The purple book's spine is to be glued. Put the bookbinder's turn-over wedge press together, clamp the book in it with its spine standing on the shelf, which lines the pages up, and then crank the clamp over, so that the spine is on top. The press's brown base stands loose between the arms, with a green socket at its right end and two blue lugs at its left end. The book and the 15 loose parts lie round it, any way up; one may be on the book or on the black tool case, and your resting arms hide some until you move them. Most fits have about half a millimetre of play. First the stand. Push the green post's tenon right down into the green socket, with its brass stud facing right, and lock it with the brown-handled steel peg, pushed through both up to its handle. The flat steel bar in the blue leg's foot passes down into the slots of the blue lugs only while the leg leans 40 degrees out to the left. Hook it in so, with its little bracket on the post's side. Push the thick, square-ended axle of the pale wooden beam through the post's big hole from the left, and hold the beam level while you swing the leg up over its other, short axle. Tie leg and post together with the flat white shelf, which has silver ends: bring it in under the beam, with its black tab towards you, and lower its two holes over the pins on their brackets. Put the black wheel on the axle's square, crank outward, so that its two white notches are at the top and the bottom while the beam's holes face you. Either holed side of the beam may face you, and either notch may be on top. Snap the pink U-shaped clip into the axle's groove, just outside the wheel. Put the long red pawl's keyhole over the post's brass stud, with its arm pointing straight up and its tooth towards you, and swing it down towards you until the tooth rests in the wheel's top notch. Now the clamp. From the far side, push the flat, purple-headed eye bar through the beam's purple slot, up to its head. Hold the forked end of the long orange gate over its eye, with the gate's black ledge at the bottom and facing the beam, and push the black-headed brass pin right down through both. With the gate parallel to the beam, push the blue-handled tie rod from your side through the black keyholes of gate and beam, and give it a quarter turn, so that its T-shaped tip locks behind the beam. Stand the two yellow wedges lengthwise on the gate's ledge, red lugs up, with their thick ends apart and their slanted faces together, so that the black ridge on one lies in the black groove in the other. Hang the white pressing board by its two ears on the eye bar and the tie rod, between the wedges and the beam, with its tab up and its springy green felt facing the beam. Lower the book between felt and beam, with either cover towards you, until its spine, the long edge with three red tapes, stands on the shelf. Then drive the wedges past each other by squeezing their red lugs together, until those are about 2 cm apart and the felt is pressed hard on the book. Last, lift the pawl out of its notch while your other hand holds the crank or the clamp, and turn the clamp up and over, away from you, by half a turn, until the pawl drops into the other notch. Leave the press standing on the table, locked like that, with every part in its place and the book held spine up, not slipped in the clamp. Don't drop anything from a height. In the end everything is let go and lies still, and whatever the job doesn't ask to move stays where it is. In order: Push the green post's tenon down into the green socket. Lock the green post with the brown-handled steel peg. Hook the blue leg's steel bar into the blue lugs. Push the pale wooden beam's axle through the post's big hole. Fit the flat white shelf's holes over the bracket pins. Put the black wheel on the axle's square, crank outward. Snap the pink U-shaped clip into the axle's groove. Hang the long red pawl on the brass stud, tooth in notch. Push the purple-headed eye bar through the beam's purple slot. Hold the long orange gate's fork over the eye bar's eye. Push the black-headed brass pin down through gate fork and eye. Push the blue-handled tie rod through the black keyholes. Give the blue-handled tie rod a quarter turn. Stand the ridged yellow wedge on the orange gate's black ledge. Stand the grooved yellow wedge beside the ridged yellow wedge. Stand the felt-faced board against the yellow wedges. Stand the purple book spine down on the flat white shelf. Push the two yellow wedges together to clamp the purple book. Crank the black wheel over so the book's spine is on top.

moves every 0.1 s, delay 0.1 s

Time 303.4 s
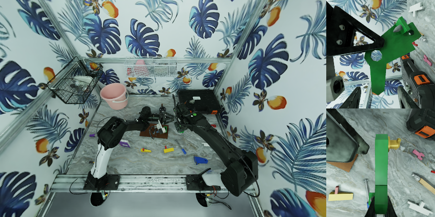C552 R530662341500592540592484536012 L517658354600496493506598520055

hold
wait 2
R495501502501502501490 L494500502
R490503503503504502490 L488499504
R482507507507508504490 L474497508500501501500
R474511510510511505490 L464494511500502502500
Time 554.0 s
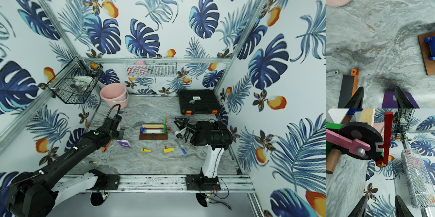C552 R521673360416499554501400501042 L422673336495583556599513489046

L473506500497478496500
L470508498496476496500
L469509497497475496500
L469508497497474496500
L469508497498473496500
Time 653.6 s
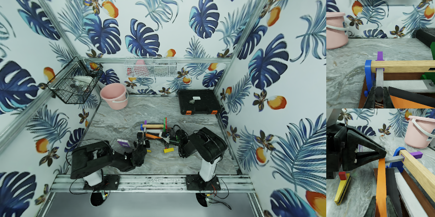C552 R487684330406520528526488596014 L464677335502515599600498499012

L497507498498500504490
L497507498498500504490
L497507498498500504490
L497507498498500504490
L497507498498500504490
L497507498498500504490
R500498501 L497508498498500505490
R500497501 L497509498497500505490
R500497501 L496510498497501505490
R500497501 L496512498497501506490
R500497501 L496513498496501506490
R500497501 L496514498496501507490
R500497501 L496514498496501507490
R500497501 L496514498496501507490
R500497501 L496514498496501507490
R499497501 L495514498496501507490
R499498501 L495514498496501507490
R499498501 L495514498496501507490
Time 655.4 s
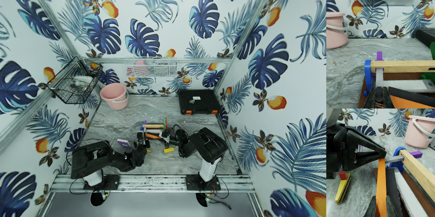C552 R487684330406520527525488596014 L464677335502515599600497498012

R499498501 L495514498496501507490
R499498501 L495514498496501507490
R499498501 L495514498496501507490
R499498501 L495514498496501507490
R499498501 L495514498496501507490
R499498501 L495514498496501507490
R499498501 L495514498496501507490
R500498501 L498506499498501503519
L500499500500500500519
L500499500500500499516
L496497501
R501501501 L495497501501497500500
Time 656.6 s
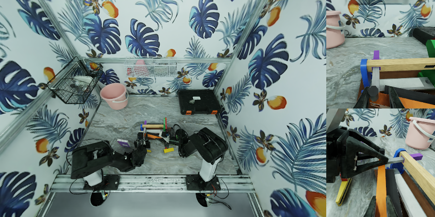C552 R486683330405519526524488596014 L465678335505516599600497495030

L495497501501497500500
L494498501501497500500
L494498501501497500500
L495498501501497500500
L495499501
L495499501
L495499501
L496499500
L496499500
R501501501 L496499500
R501502501 L497500500
R501502501 L497500500
R502502501 L498500500
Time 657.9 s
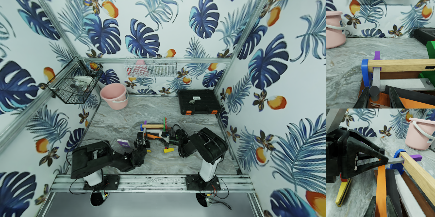C552 R486682330405519527524487596014 L465677335504516599600497497030

R502502501
R502502501
R501502501
R501502501
R501502501 L500498497
R501502501 L500496493
R501502501 L500495490
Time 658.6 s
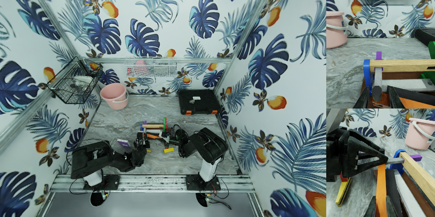C552 R486682330406519527525487596014 L464677335502516599600497498030

R501502501 L502492488500501498500
R501502501 L504491482
R501503501 L506490477500502496500
R501503501 L508487475499504498500
R501505501 L509481479498506499500
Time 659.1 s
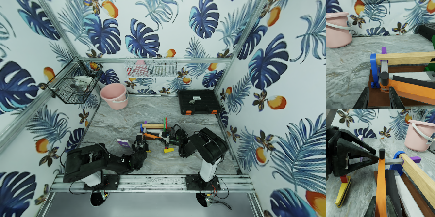C552 R486682330405518527525487596014 L461679329500518598600506499030

R501505501 L510474489497508502500
R501505501 L510472495495511506500
R501505501 L512474499492513510500
R501505501 L517474501490516512500
R501505501 L520474502490517513500
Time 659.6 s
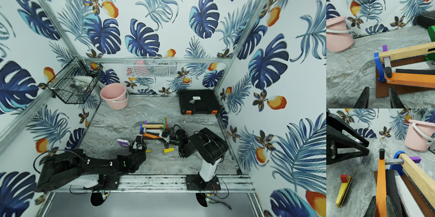C552 R486682330405518527525487596014 L459672326503526597597521491030

R501505501 L520475501489519514500
R501505501 L520478500489520514500
R501505501 L520478500488520513500
R501505501 L520479500488521511500
R500504501 L521480500488521511500
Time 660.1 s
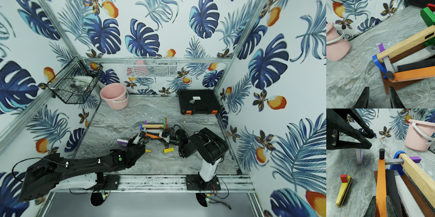C552 R486682330405518527525487596014 L459669328508543590586543472030

R500504501 L521482499488522509500
R500504501 L522481499488523508500
R501504501 L522480499488524506500
R500504500 L523478500488524505500
R500504500 L525477499489525503500
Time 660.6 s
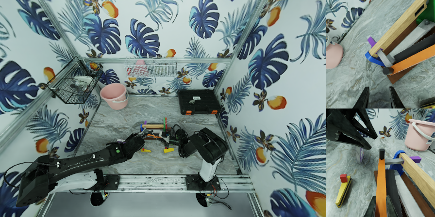C552 R486682330405518527525487596014 L458671329510563577566554448030

R500503500 L525477499489526502500
R501503500 L525479499488526501500
R501502500 L525480500488527501500
L526480500488528499500
L526480499488529497500
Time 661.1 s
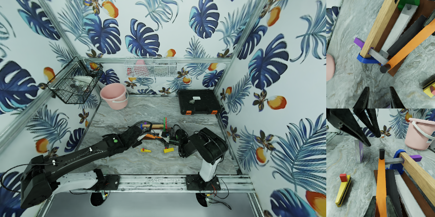C552 R486682330406519527525487596014 L457671330516579560544548425030

L527479499488529495500
L528478499488530493500
L528477500489530490500
L528477500489531488500
L528477499490531485500
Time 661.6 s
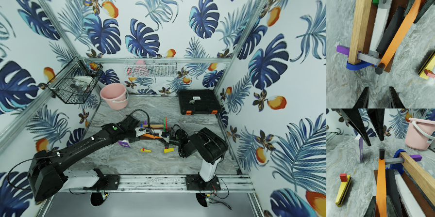C552 R486682330406519527525487596014 L457672332524590536521531407030

L529477500491531482500
L529479500493530479500
L529481501494530477500
L529484502495529474500
L529485503497528471500
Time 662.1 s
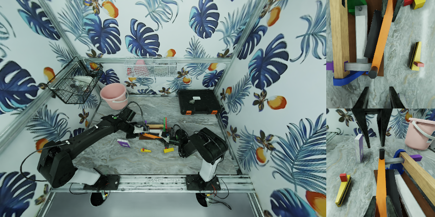C552 R486682330406519527525487596014 L458675332539591509497511401030

L530485504499525471500
L531483505501522472500
L530480505502518475500
L530477506505514478500
L530475507506510481500
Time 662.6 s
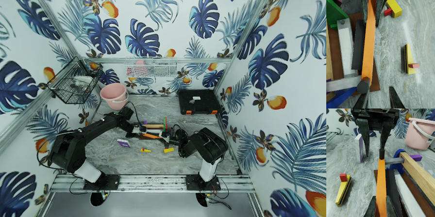C552 R486682330406519527525487596014 L459681331554584491480502402030

L530476507507508483500
L532478506506507484500
L533480507506506484500
L532479506506506484500
L532478506506506484500
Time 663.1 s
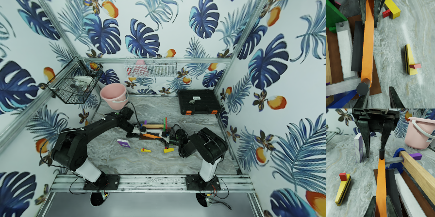C552 R487683330406519527525488596014 L460682332555583491479503402030

L531477505506506484500
L531477504505506484500
L531477504505506484500
L531477504505506484500
L530477504505505485500
R498499500 L529477504505505485500
R497499499 L527477504505505485500
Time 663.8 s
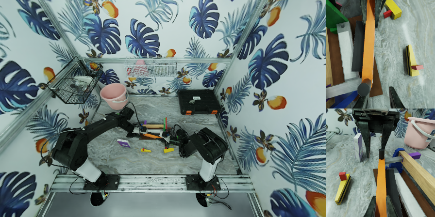C552 R487683330406519528526488596014 L461682332555583491479504402030

R497499499 L527477503505505485500
R497499499 L527477503505505485500
R497499499 L526477503505506485500
R496499499 L526477503505506485500
R496499499 L526478503505506485500
R496499499 L526477503505506485500
R496499499 L526478503505506485500
R496499499 L526478503505506485500
R496499499 L526477503505506485500
R496499499 L500500500500500500500
R496499499
R496499499
R497499499 L502499500
R497499499 L502498500
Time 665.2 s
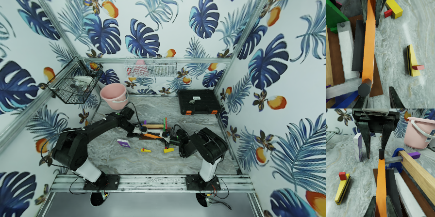C552 R487683330406519528526487596014 L460682333554583492479504402030

R497499500 L502499500
R497499500 L501500500500500499500
R498499500 L500500500
R498499500
R498499500
R498499500
R498499500
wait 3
L502499499
L502499499
L502499499
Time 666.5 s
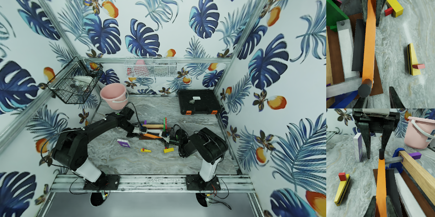C552 R487683331406520528526488596014 L460683333554584492479504402030

L502499499
L502499499
L502498499
L502498499
L502498499
L499495500500500500500
L496492501
L496488501501501498500
L496485502501501496500
L498481502502502493500
L500478503502503491500
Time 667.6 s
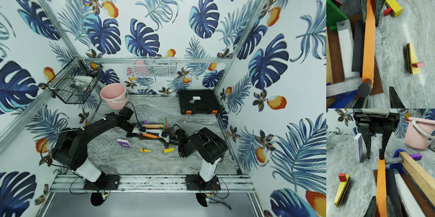C552 R486682331406519527525487596014 L459682333556583491478505403030

R502501499 L503476504503504490500
R503501499 L504475504503504489500
R503501499 L508475504503504490500
R503501499 L512474504503503491500
R502501499 L515476505503502493500
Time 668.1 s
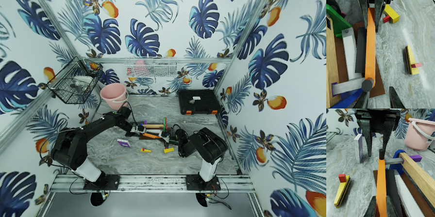C552 R486682330406519527525487596014 L460679333563577490475508404030

R502501500 L515480504502501496500
R502501500 L507487505
R502501500 L501494507501497503500
R502501500 L498498508500496504500
R502501500 L497500507500495505500
